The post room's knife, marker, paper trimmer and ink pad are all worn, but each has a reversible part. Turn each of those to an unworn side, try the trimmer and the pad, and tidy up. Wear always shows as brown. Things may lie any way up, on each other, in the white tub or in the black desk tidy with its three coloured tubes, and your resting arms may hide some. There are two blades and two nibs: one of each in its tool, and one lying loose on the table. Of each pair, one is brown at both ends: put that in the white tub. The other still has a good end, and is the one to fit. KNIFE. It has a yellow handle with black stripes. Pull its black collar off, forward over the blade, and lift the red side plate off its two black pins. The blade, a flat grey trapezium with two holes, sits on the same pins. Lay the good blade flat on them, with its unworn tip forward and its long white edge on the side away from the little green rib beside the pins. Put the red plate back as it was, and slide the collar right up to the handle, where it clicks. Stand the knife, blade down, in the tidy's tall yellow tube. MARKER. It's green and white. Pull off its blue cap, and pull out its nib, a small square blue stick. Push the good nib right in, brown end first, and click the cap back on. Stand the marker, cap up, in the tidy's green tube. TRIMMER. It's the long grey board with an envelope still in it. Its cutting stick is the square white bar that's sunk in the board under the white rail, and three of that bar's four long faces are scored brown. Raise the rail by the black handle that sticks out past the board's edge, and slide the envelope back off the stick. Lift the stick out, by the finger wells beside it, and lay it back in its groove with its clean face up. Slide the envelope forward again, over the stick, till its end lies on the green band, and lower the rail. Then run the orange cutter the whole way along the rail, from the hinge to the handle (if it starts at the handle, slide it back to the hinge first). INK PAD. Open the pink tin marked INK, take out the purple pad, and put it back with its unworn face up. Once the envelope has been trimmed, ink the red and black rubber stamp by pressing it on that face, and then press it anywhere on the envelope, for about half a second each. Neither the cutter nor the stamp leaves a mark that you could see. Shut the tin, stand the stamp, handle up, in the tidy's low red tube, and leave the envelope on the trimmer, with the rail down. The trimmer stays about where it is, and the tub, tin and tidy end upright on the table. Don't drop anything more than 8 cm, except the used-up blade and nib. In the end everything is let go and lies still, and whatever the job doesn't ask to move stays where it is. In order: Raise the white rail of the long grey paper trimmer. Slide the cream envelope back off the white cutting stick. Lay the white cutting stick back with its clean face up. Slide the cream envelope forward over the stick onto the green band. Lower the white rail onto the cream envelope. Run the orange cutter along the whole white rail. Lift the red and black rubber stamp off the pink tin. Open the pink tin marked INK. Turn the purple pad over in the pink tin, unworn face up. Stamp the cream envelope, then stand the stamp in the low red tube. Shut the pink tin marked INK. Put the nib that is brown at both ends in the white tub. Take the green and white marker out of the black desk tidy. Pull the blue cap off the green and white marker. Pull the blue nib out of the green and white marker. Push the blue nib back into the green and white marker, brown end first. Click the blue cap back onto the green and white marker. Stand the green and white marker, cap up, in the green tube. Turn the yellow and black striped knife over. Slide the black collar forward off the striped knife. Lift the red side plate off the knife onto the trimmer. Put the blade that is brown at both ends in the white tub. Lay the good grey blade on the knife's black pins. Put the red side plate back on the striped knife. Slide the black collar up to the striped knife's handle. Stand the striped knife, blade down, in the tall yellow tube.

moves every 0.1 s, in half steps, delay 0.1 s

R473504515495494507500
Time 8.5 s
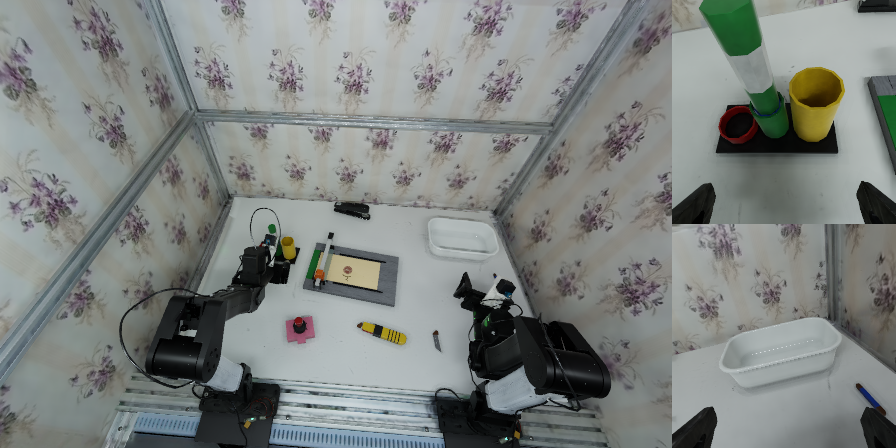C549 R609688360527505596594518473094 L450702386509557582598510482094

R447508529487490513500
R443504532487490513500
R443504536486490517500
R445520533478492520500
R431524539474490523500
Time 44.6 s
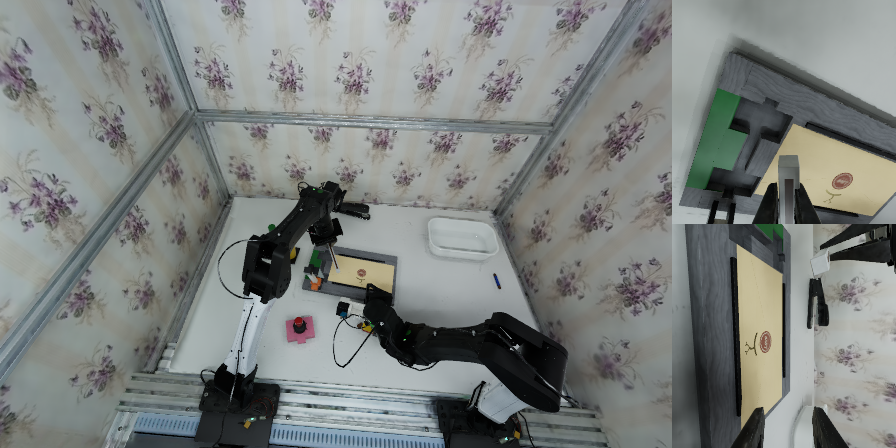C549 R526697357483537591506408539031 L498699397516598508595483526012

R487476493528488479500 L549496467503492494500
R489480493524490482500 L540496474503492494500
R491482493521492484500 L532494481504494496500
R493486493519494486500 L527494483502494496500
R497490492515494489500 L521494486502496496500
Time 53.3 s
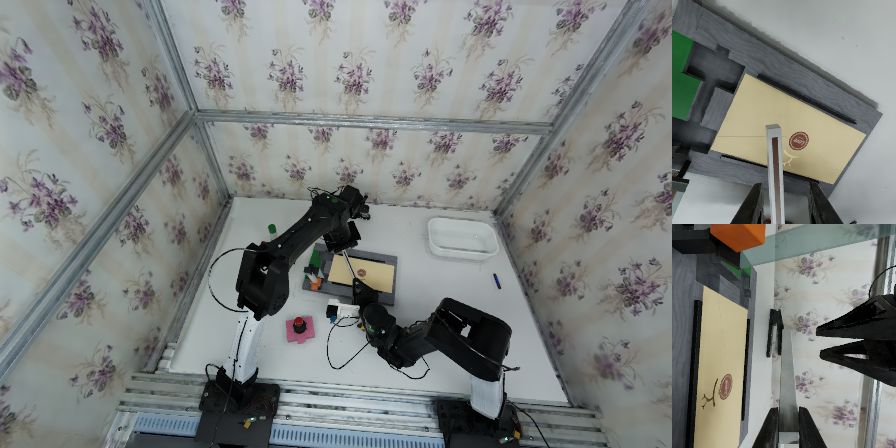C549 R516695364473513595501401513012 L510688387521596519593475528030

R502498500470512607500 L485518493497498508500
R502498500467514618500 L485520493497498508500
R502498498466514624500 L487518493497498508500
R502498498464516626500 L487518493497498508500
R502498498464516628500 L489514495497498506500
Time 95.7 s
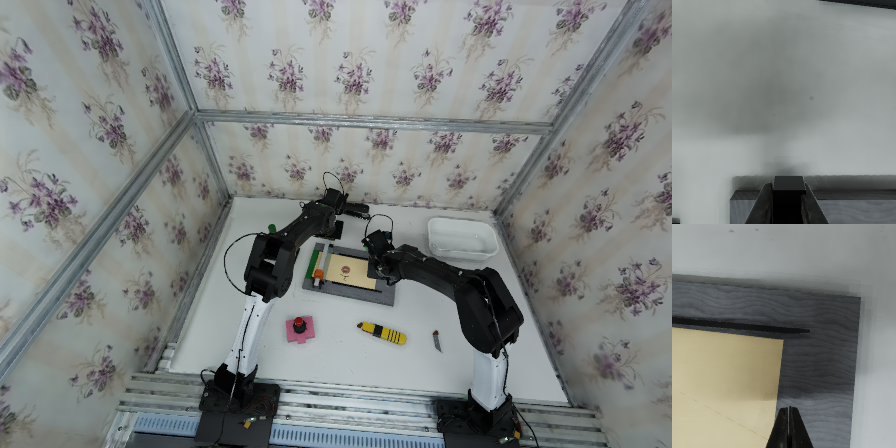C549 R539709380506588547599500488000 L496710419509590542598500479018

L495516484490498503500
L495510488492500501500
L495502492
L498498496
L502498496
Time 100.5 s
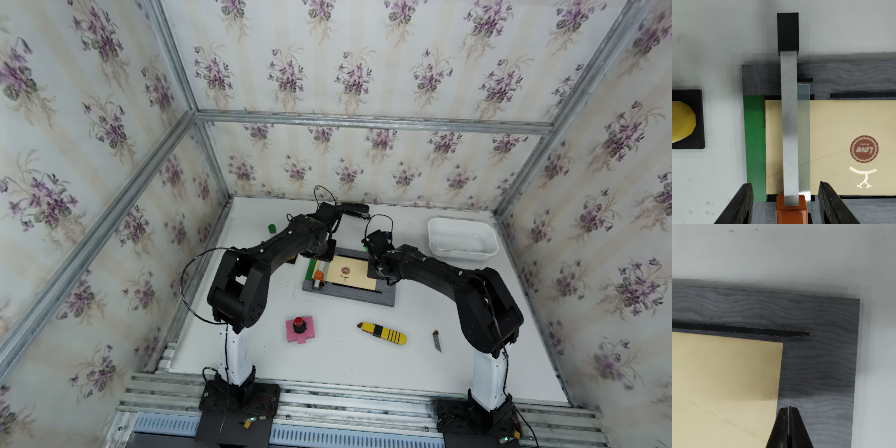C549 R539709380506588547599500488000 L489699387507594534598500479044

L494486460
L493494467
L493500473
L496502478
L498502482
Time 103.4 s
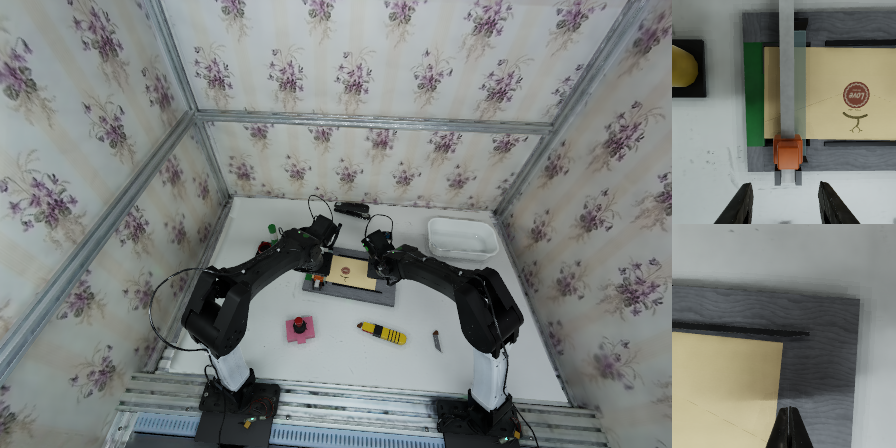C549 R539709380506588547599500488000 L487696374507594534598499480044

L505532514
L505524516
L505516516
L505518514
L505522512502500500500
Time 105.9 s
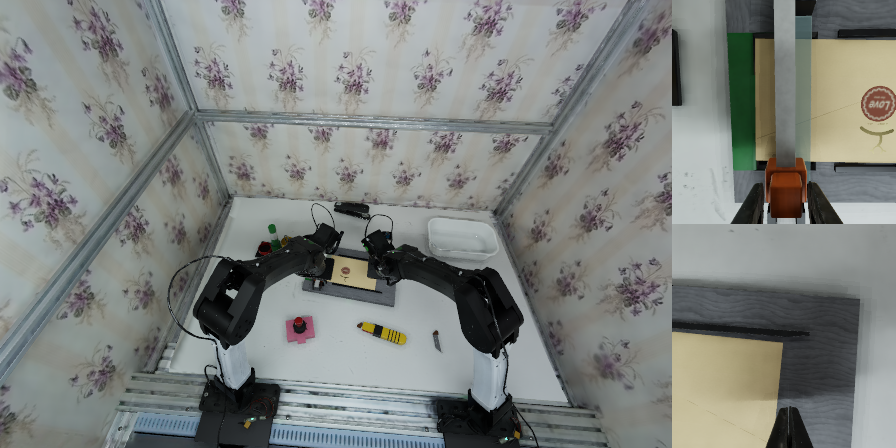C549 R539709380506588547599500488000 L488706376507594534598500481029

L500498500500500500495
L500498500500500500495
L502498500500500500495
L502498500500500498495
L502498500500502498495
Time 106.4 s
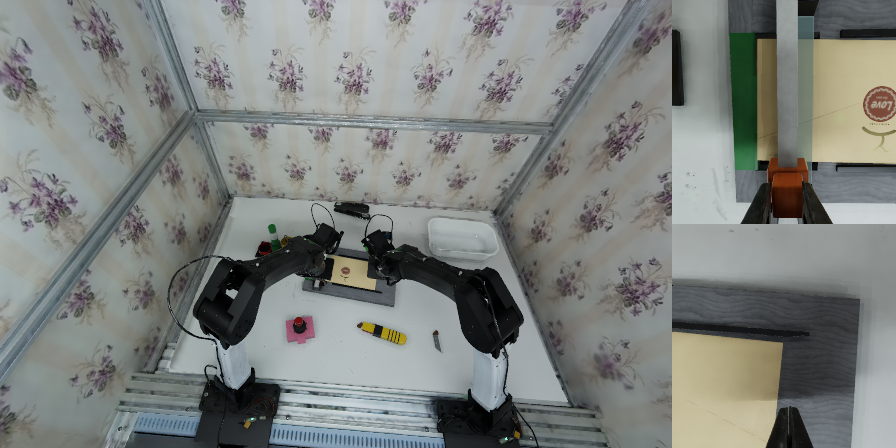C549 R539709380506588547599500488000 L487706376506594534598501481021

L504498500500502498495
L504498500500502498495
L504498500500502498495
L504498500500502498508
hold
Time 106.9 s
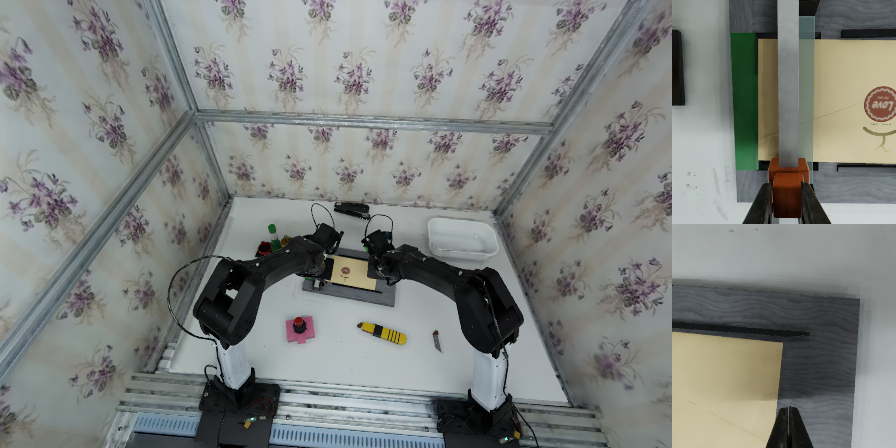C549 R539709380506588547599500488000 L487706376506594534598501481020

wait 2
L506498522
L510498543
L516498565
L517498573
L517500571
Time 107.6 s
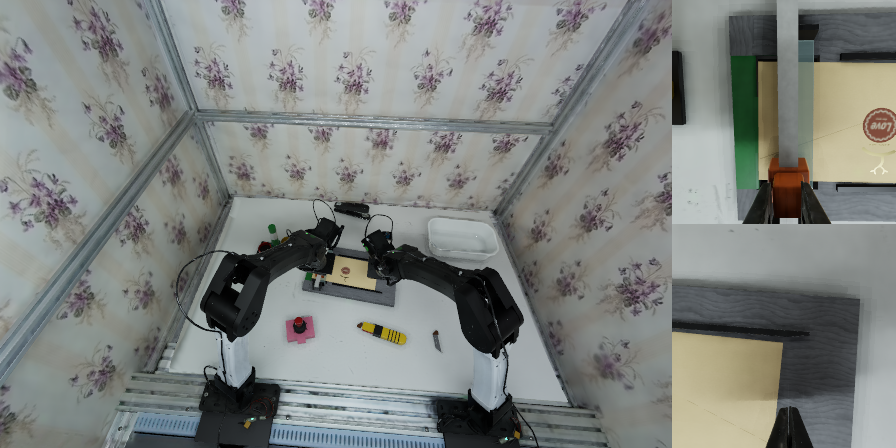C549 R539709380506588547599500488000 L489706382506594534598501481020

L517500569
L516500567
L514500563
L511500547
L510502539
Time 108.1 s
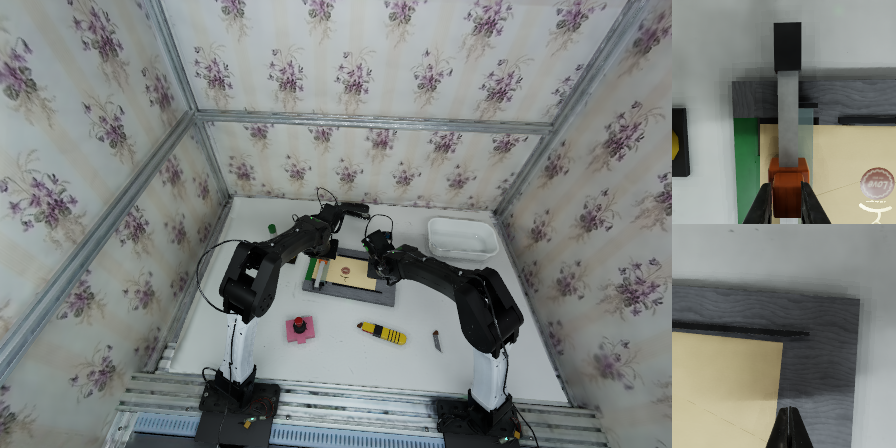C549 R539709380506588547599500488000 L491706395506594534598501480020

L509502533
L509502533
L509502529
L506502522
L506502522
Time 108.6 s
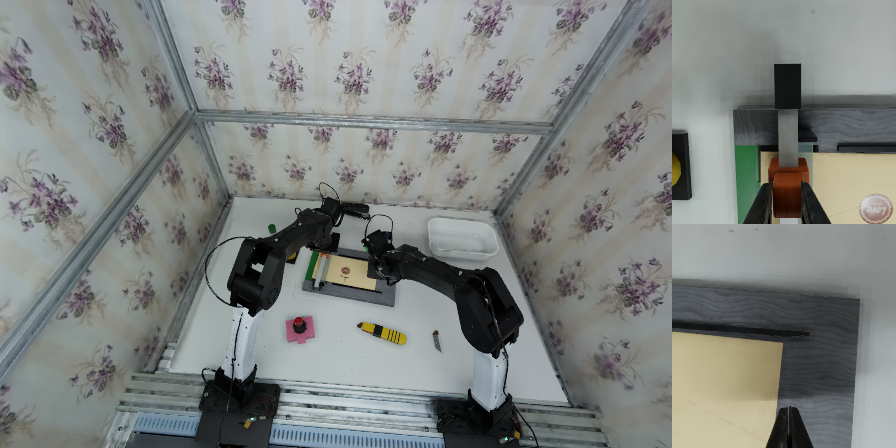C549 R539709380506588547599500488000 L492706401506594534598501480020

L506502522
L506502524
L506502524
L506502518
L505502512
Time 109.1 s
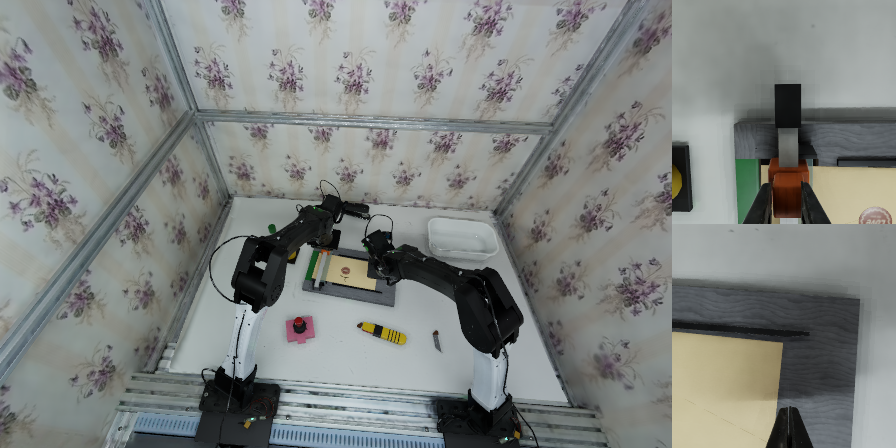C549 R539709380506588547599500488000 L493706404506594534598501480020

L503502510
L503502510
L503502510
L503502508
L503502508
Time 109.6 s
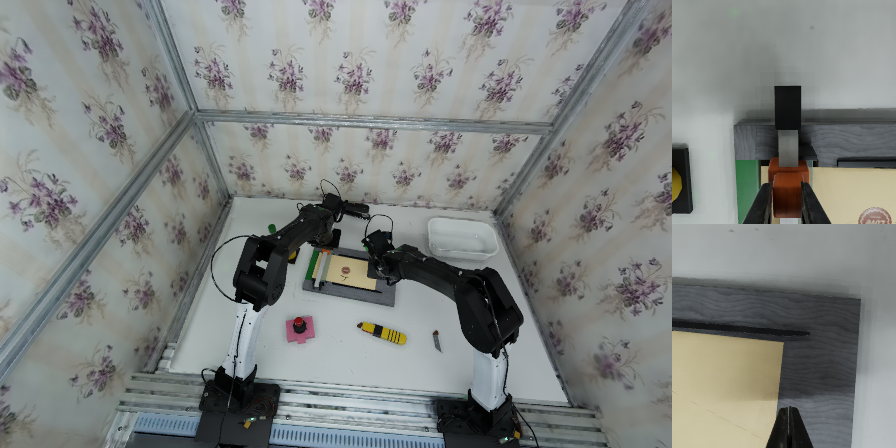C549 R539709380506588547599500488000 L493706404506594533598501480020

L503502508
L503502506
L501502506
L501502506
L501502506
L501502506
L501502506
L501502506
L500502504
L500502504
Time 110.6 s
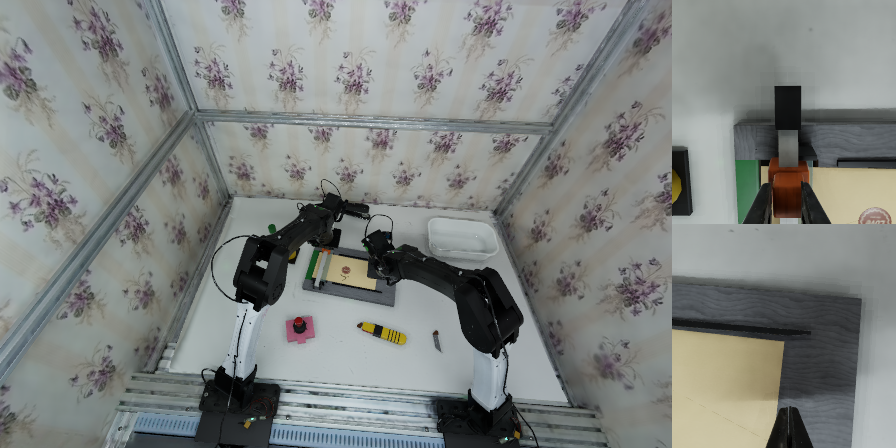C549 R539709380506588547599500488000 L494706405506594533598501479020

hold
hold
hold
L498502498500498500525
L498502498500498500525
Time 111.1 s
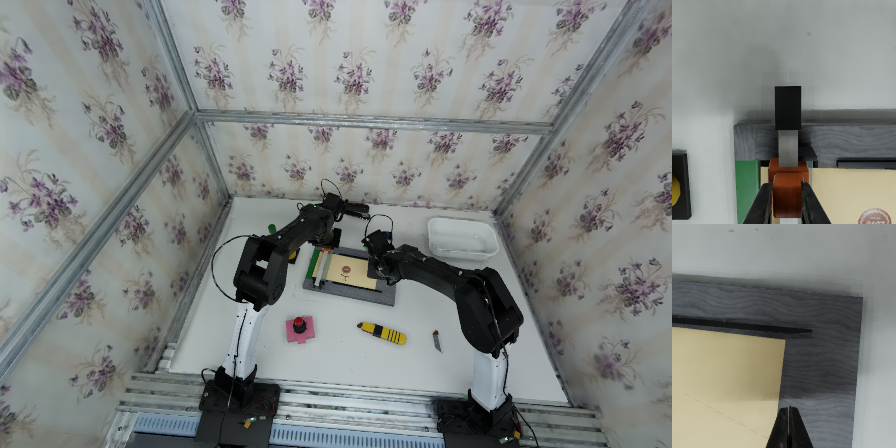C549 R539709380506588547599500488000 L494706406507594535598500479025

L495502488496498502514
L488504477490500505500
L488506475490500505500
L488504477490500505500
L490484477492500505500
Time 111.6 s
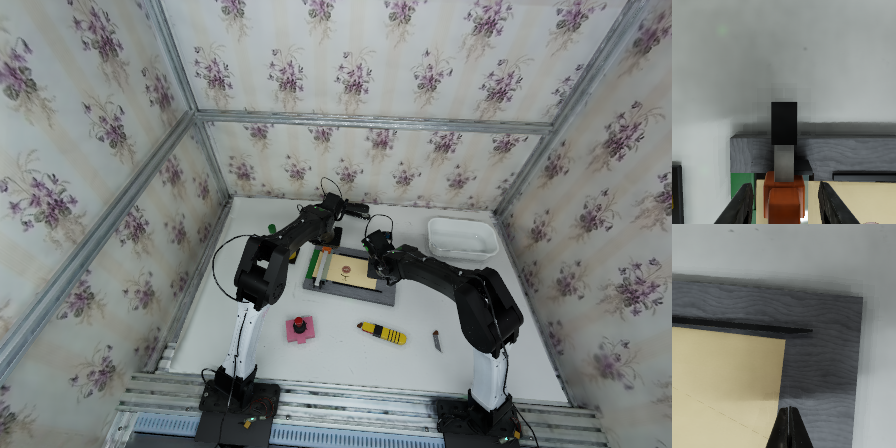C549 R539709380506588547599500488000 L495707407508593536598499480044

L492458481
L494428482
L498396484
L503396494510500495500
L506412497512500495500
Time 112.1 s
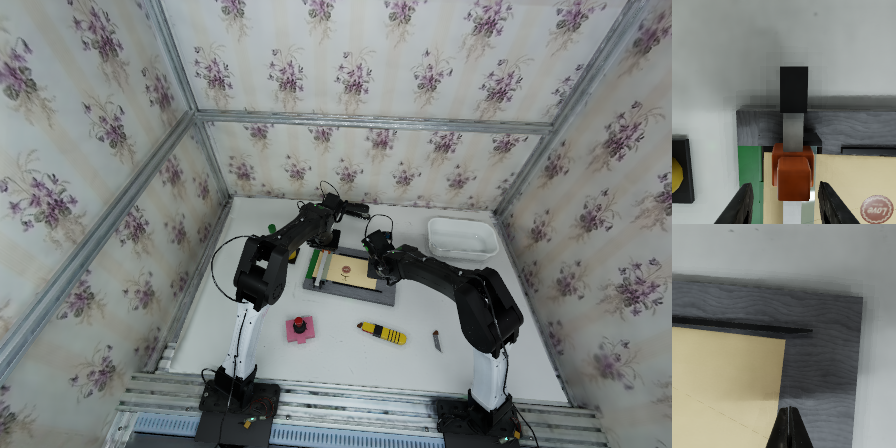C549 R539709380506588547599500488000 L493704403505595530598501481044

L506440499510502497500
L506460499506502497500
L506464501506502497500
L509462505508502497500
L509464507508502497500
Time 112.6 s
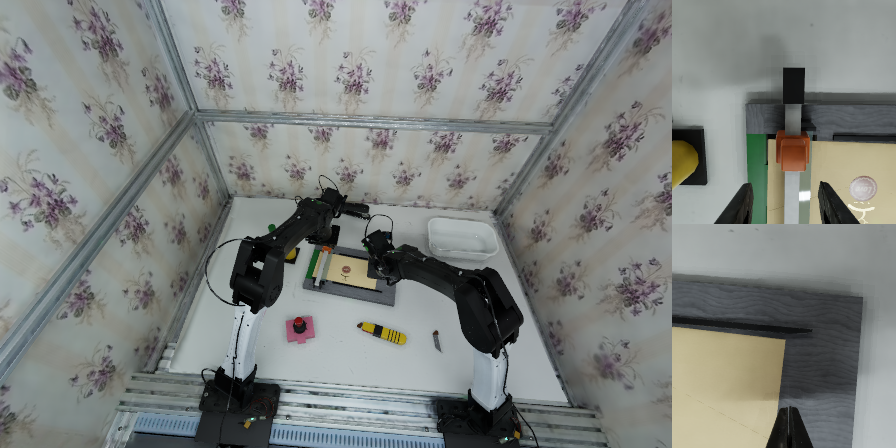C549 R539709380506588547599500488000 L492699402505595531598501481044

L505470506508500497500
L502480502
L502490500
hold
L500508500
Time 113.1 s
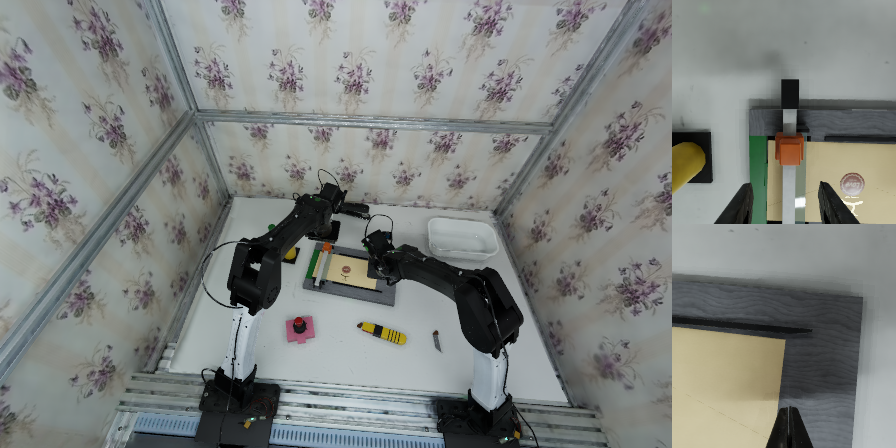C549 R539709380506588547599500488000 L493694403507594534598499481044

L498510500
L498510500
L498510502
L498510500
L498510500
L500508500
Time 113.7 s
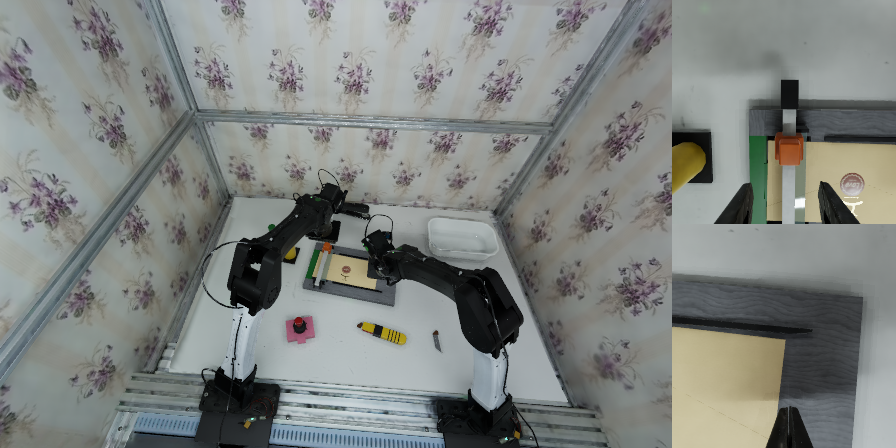C549 R539709380506588547599500488000 L493694403507594535598500481044

L500506500
L500506500
L500506500
L491506471
L484504441500496500500
L484496441
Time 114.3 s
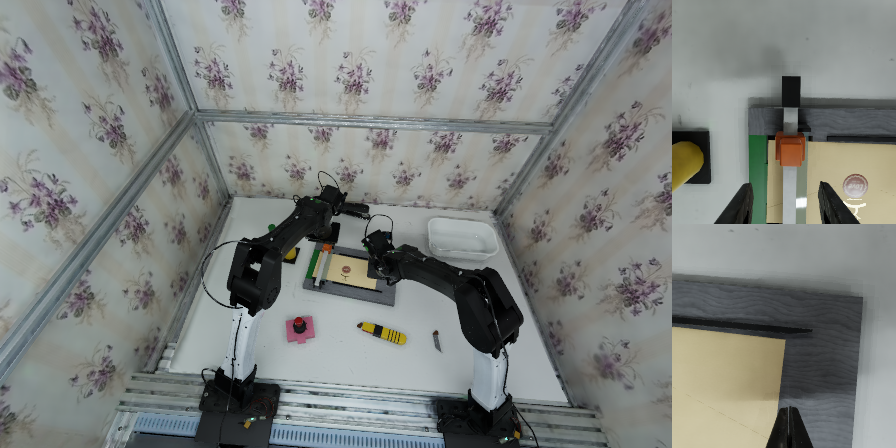C549 R539709380506588547599500488000 L492697400506594533598501481044

L491470445510494495500
L491460449515492493500
L483472429512490495500
L489476453510492495500
L490480455510492495500
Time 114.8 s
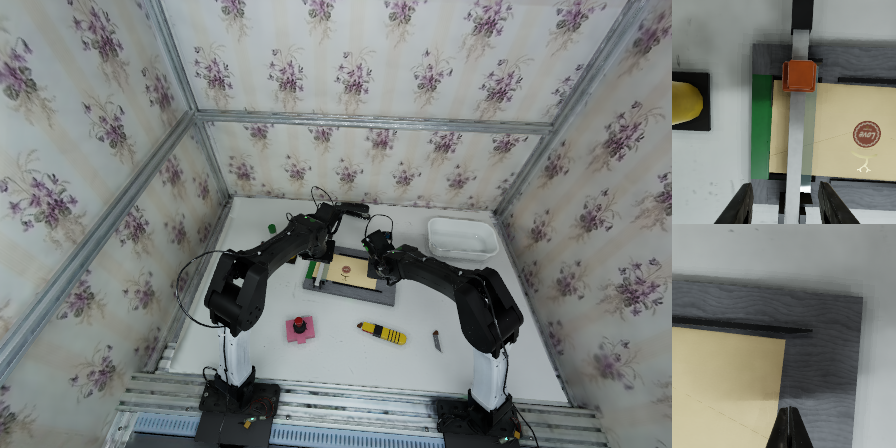C549 R539709380506588547599500488000 L488697384504594533599501484044

L487484449510492495500
L479488426508490497500
L487482449508492497500
L489478453510492497500
L485484445508490497500
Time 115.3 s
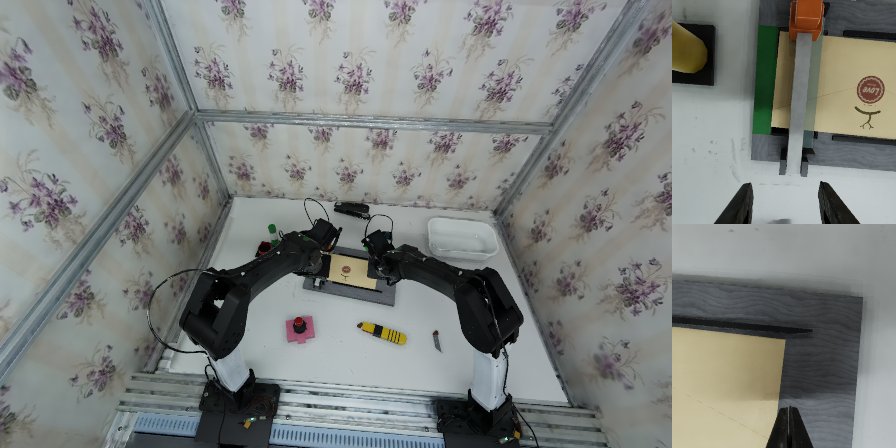C549 R539709380506588547599500488000 L485696372504593536599500488044

L475492424506490499500
L483488443504492498500
L483486447506490497500
L478492440504490500500
L470498418502488502500
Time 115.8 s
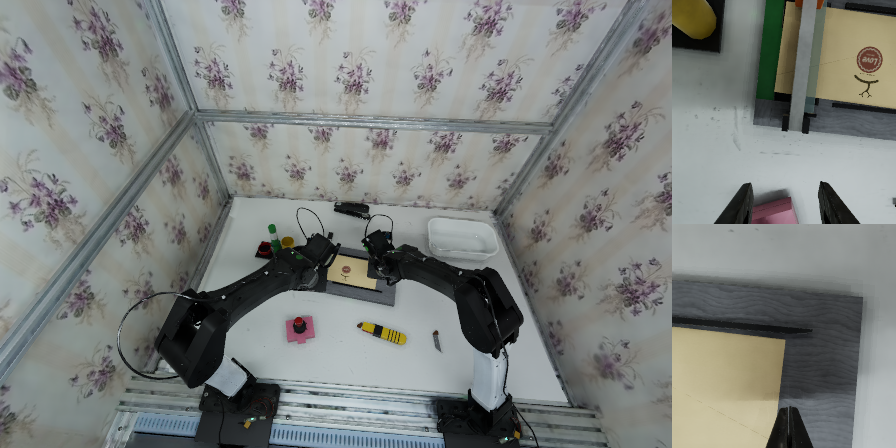C549 R539709380506588547599500488000 L482695360504592539600499492044

L478494440502492502500
L474494440502490502500
L472498436500488502500
L467502427500488504500
L472498434500490504500
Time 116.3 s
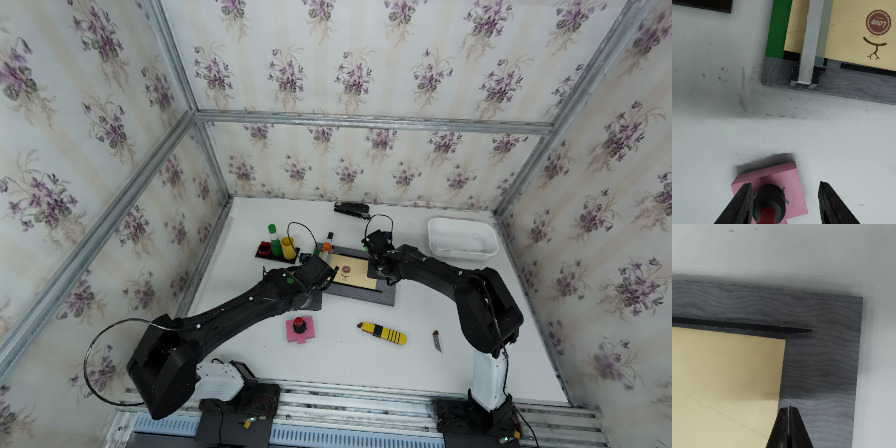C549 R539709380506588547599500488000 L480694346504591541600498495044

L471498449500488504500
L470502459499488506500
L472504462499490506500
L475502468499492506500
L477502472499494506500
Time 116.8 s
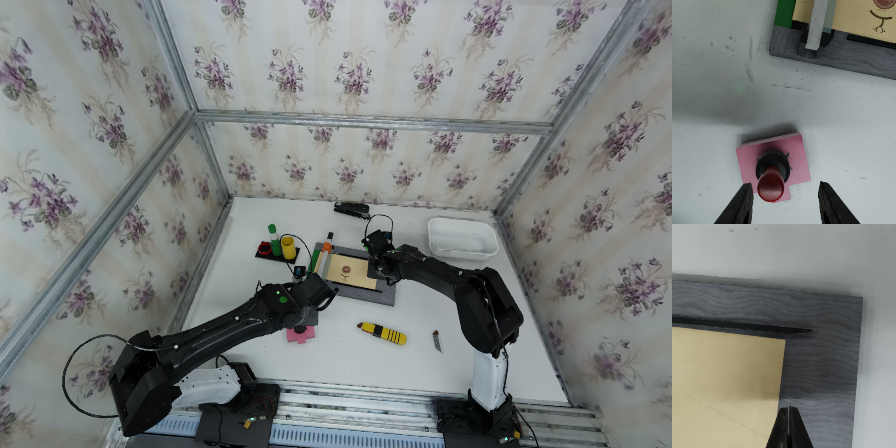C549 R539709380506588547599500488000 L478694337503590543600497499044

L478500476499494506500
L478502478499494506500
L478502478499496506500
L478502480499496506500
L480502484499496506500
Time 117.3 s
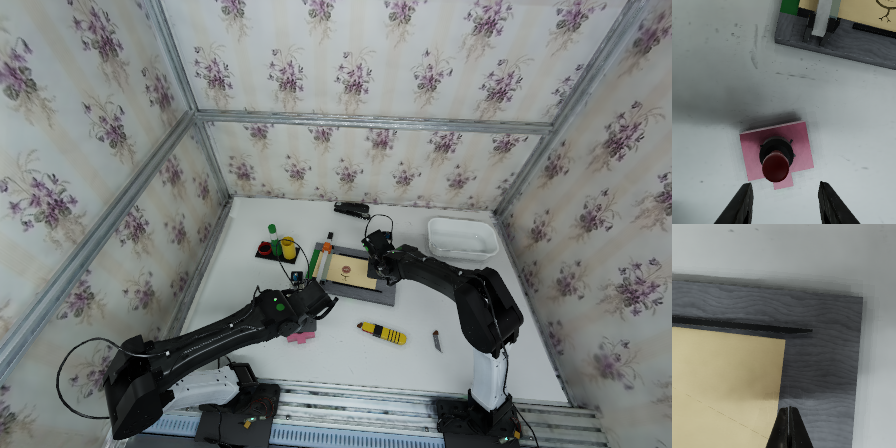C549 R539709380506588547599500488000 L476694333503590543600496501044

L483502490499496506500
L483502494499498506500
L484502496499498508500
L484502496499500508500
L487502495499500506500
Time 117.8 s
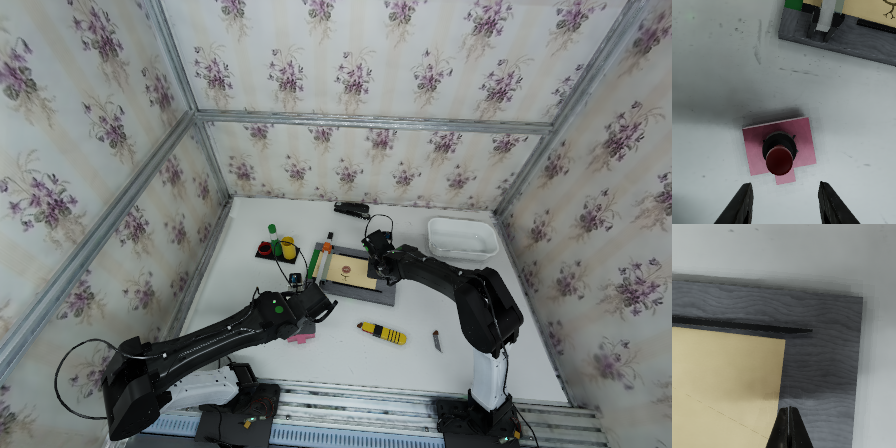C549 R539709380506588547599500488000 L475694332502591542600497502044

L492500497
L496500498
hold
hold
hold
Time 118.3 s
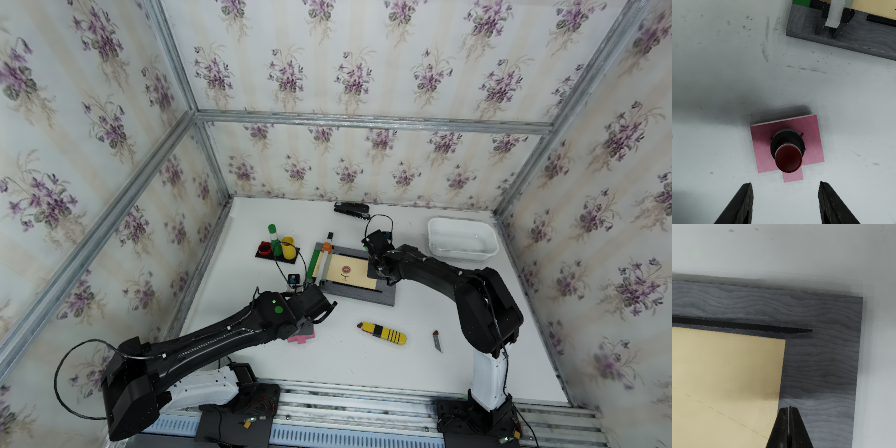C549 R539709380506588547599500488000 L474694332500591542600499502044

hold
L501520510
L502540518500498500500
L504550522
L510548523
L518536520504502496500
L520526516503502494500
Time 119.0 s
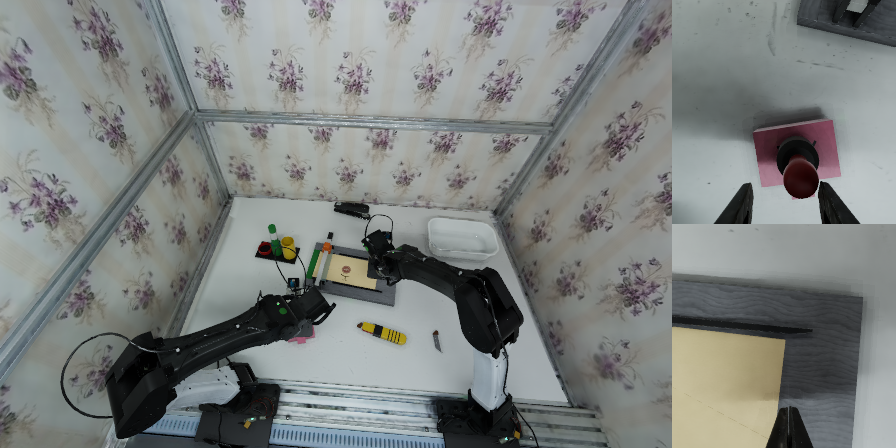C549 R539709380506588547599500488000 L472702333496591541600502504044

L517514512503502494500
L513506511503502494500
L511502509
L509502507
L507502505
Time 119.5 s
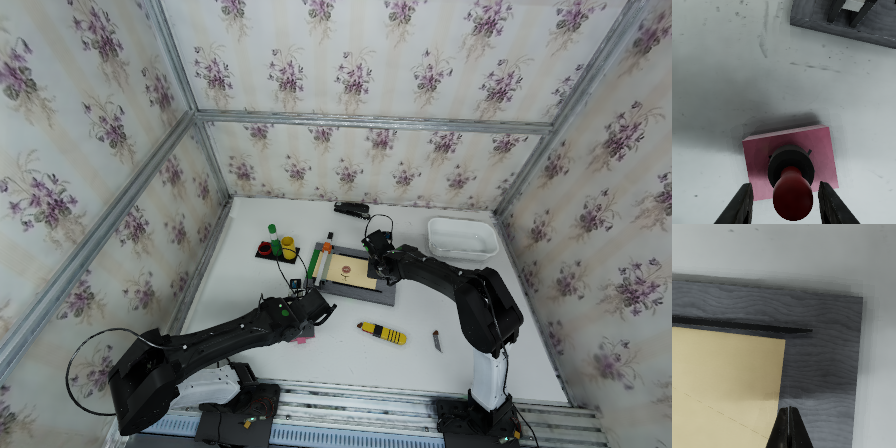C549 R539709380506588547599500488000 L474704334498591542600501503044

L507502505
L504502504500500498492
L504502502500500498492
L504502500498500500484
L502502498498500500484
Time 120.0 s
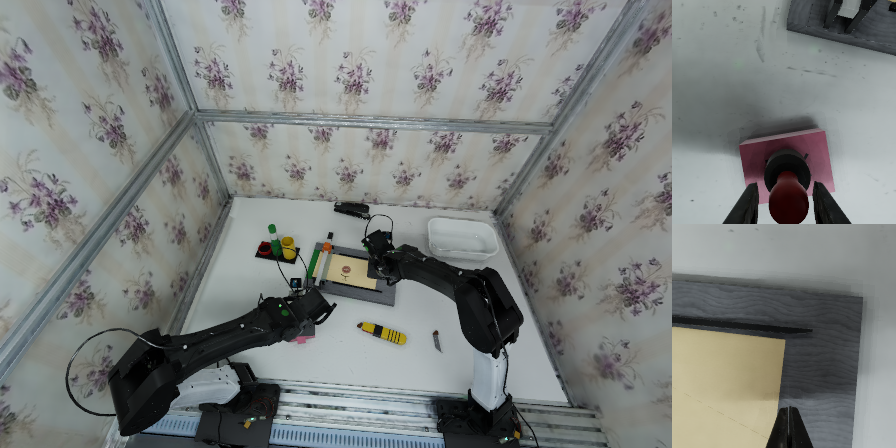C549 R539709380506588547599500488000 L474704335499590543600499503034

L502502498498500500484
L502498498500500498485
L502498498500500498492
L502498498500500500492
L502492498500500500492
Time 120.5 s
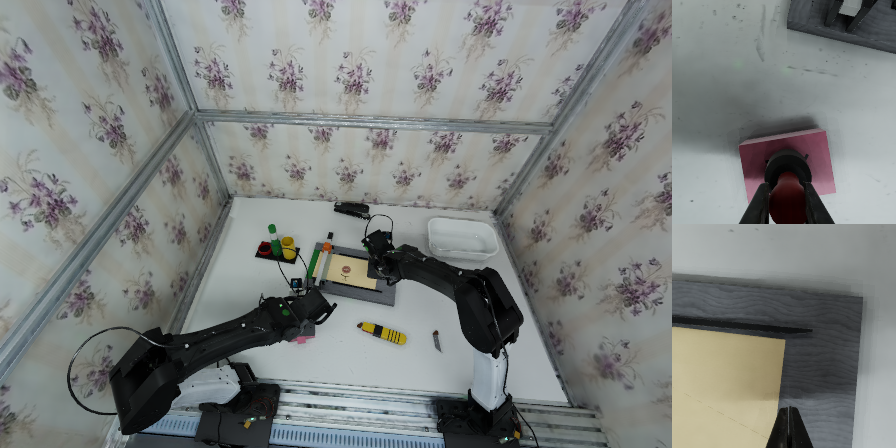C549 R539709380506588547599500488000 L474705335499590543600500503023

L502484500
L500476500
L502470500
L504456502
L504448502
L502456500
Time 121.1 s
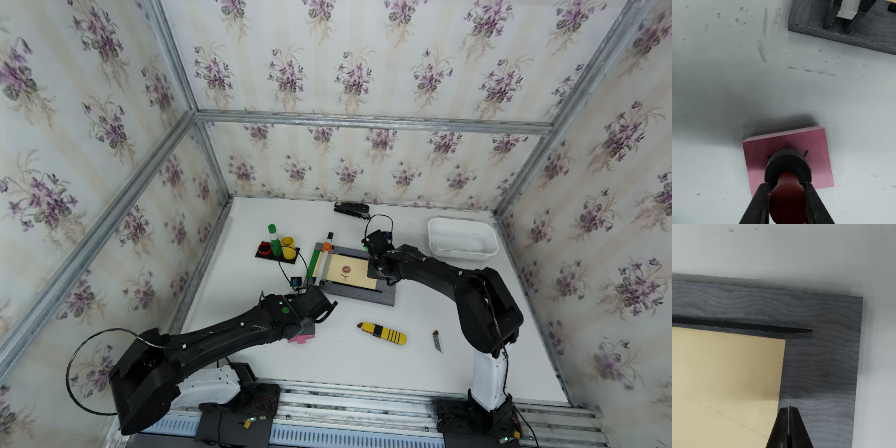C549 R539709380506588547599500488000 L474702335498591542600501503023

L500472498
L496486496
L498488498
L500488500
L502486502
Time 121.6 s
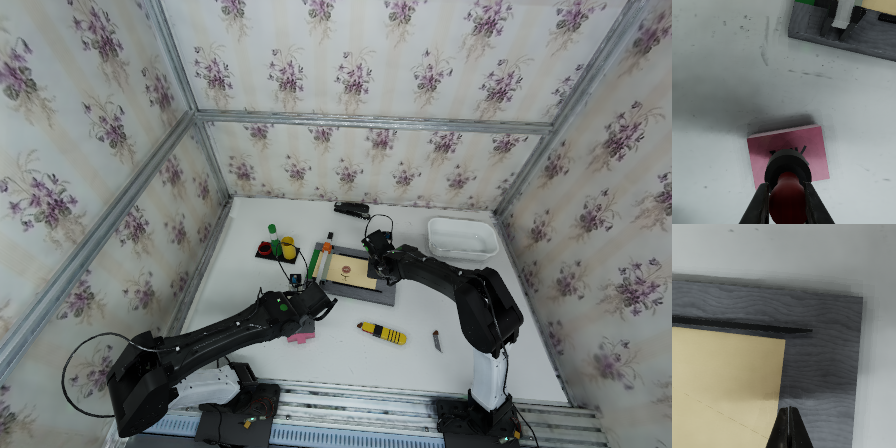C549 R539709380506588547599500488000 L474699334498591542600501503023

L504488504
L504490504
L502494502
hold
hold
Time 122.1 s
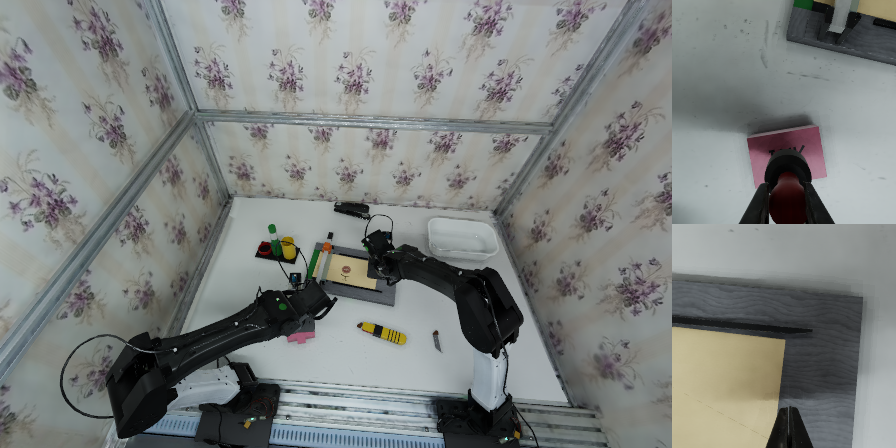C549 R539709380506588547599500488000 L474697335499591542600500503023

hold
hold
L482506518500502500490
L465514533500504500490
L447522551500508500490
L443534554498516500490
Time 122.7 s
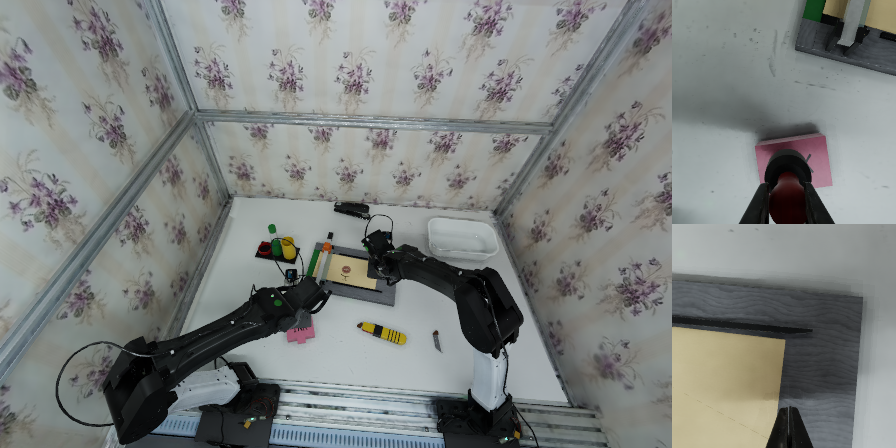C549 R539709380506588547599500488000 L471697338498590543600499506023

L456536542498522502490
L462534546500526500490
L465532550500526498490
L467530549500524498490
L468532547500524500490
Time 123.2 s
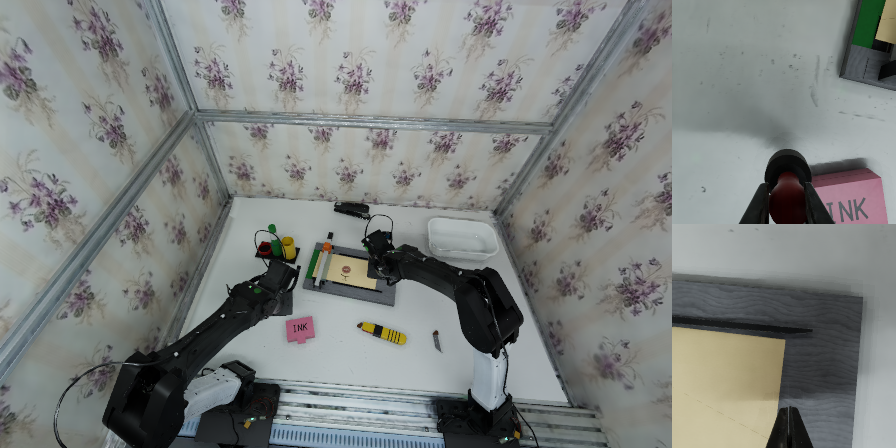C549 R539709380506588547599500488000 L457701348498591542600500504023

L470534545500526500490
L481528532502522498490
L496522518502518498490
L511516507502516498490
L510514503500512496490
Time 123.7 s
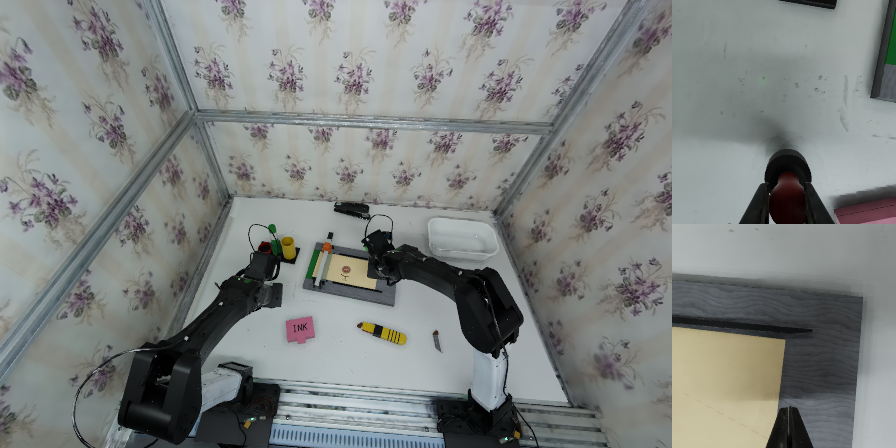C549 R539709380506588547599500488000 L451704355500591542600501497023

L508528501500508498490
L506542501500506498490
L506544499
L504534504
L507524507
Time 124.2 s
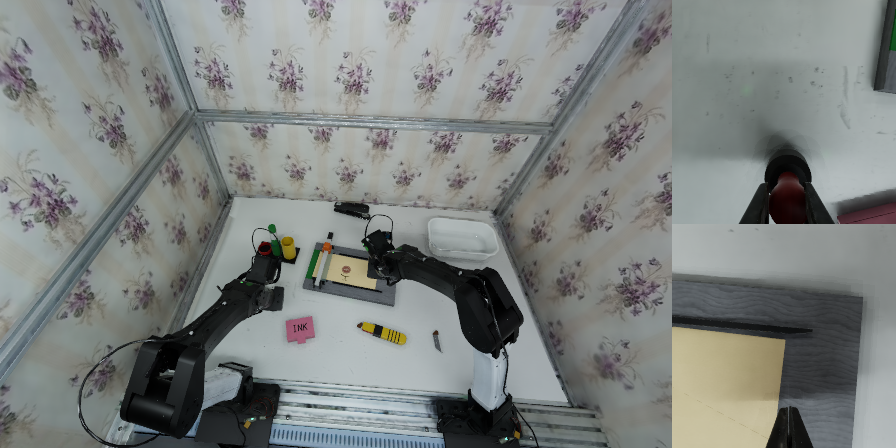C549 R539709380506588547599500488000 L452709354502591541600501494023

L505520508
L504518504
L504514502
L504510500500504498524
L504510500500504498524
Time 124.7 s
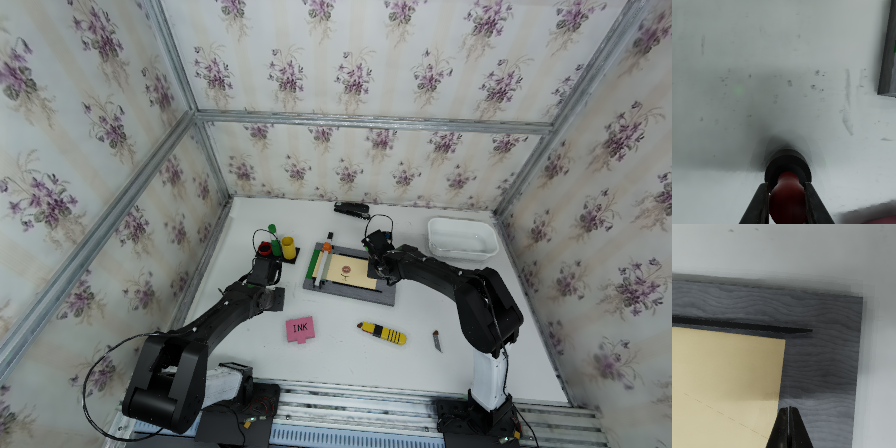C549 R539709380506588547599500488000 L452710355502591542600500494026

L504510498498502498517
L504510498
L502510496
L500508496
L500486496
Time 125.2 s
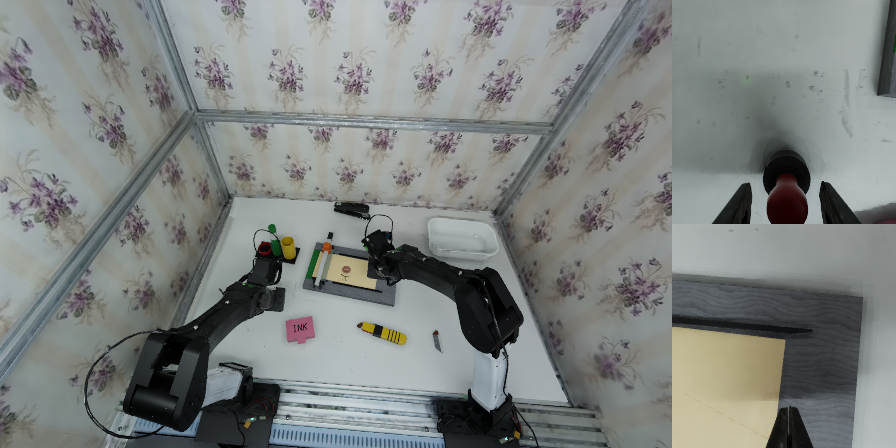C549 R539709380506588547599500488000 L452711355503591542600500493046

L500466496
L499438488
L499410486
L499426488
L497458486
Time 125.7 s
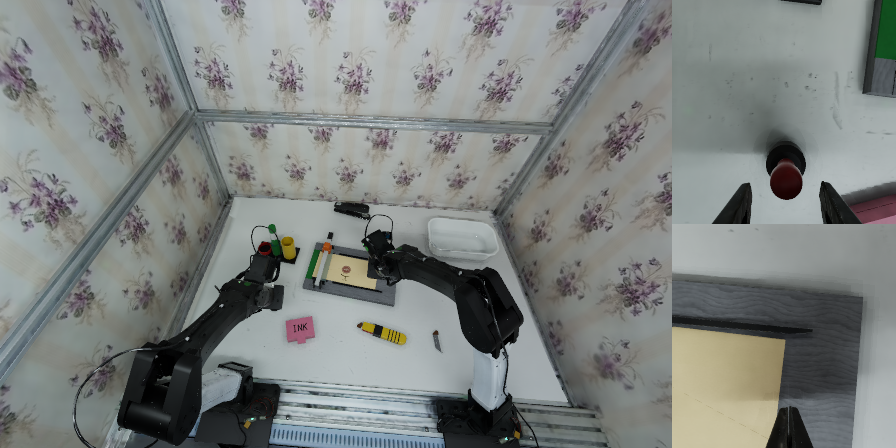C549 R539709380506588547599500488000 L452703355504590544600500493046

L496492482492500501500
L497496486494500501500
L497492492
L500490498
L500488502
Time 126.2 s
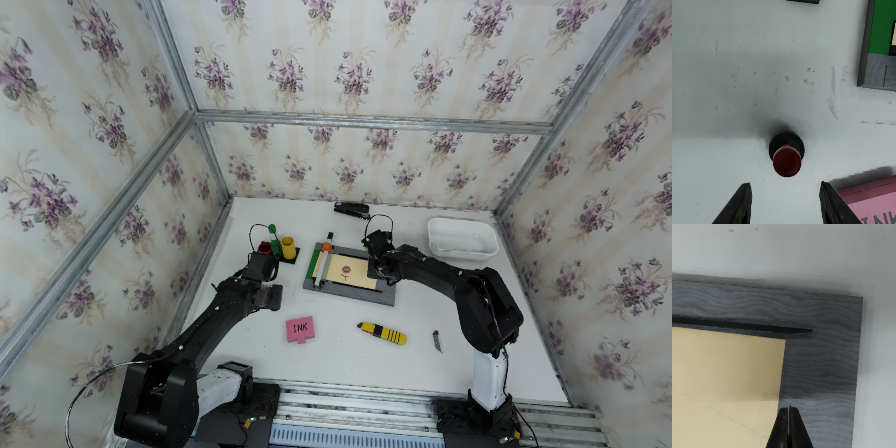C549 R539709380506588547599500488000 L452702352503591541600500492046

L501488506
L501492506
L500496504
hold
hold
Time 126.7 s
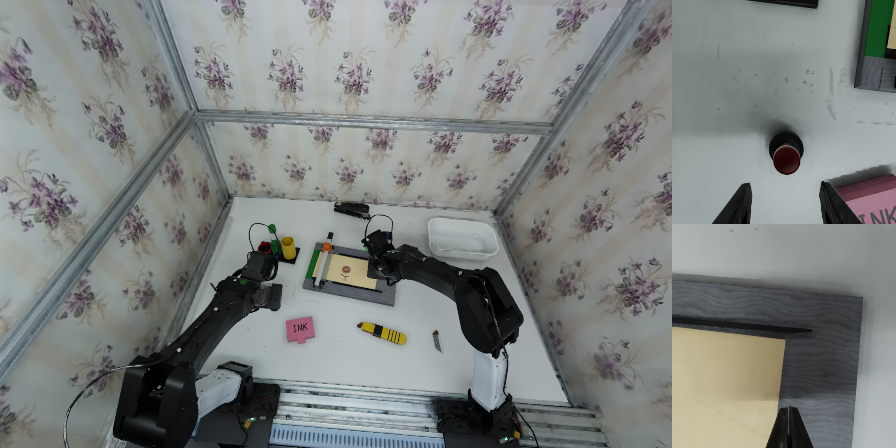C549 R539709380506588547599500488000 L452700352504591542600500492046

L511502489503510512500
L520506476508520521500
L525510463509528529500
L512520457509528535500
L504526455508526539500
L500528456508524543500
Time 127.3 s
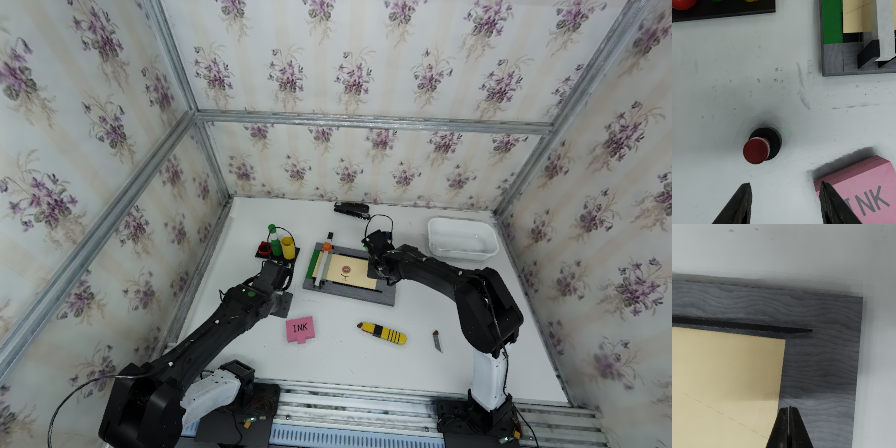C549 R539709380506588547599500488000 L459699348503588547596510475046

L500526456510524543500
L496524458510522543500
L492522459512522543500
L492522461512520543500
L492522461514520543500
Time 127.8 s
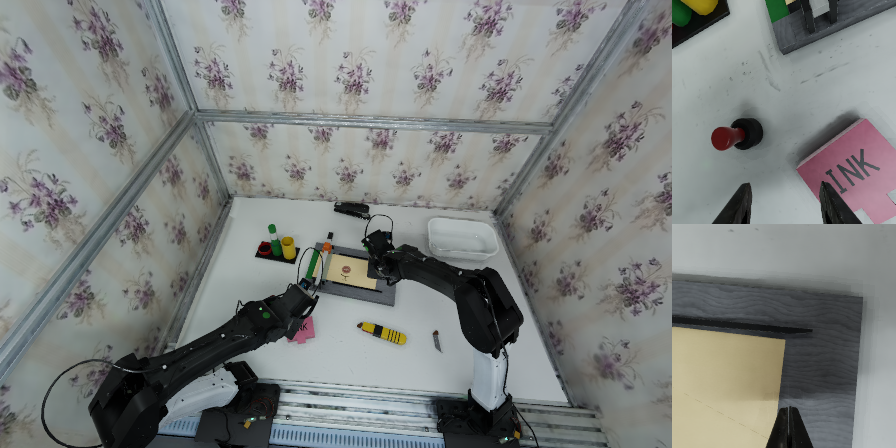C549 R539709380506588547599500488000 L466702339497585553582532453046

L490522463514518543500
L489522465516518545500
L487520467518518544500
L487518467518518544500
L487516469520520542500
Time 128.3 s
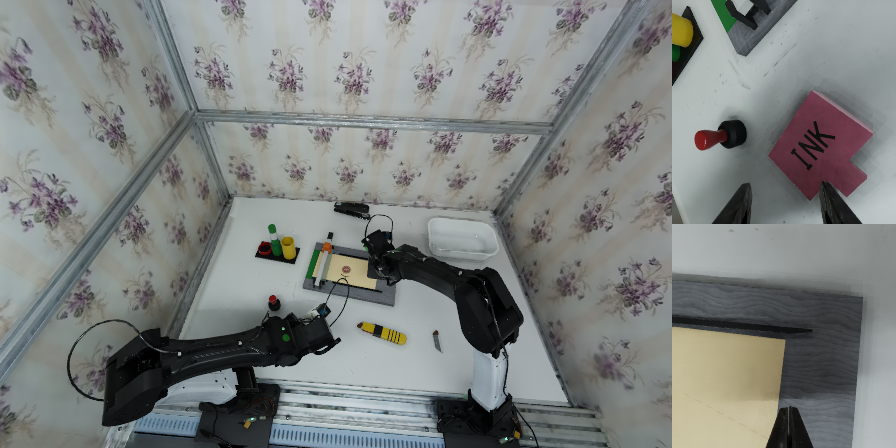C549 R539709380506588547599500488000 L472705330492579560561552440046

L487512471520520542500
L491508473522522540500
L485502487519512530500
L489496491518510524500
L493492495520510522500
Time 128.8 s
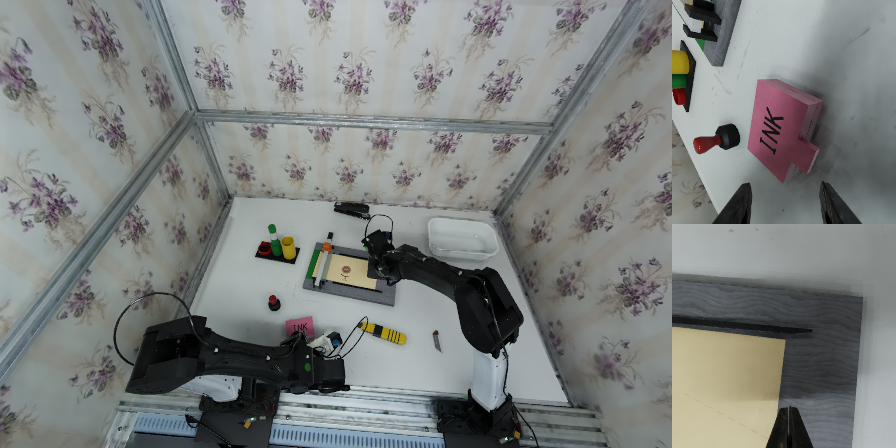C549 R539709380506588547599500488000 L475708322488573567536566434046

L497494490518514524500
L492494497516510521500
L488492501516506519500
L488492501516506517500
L490494499516510521500
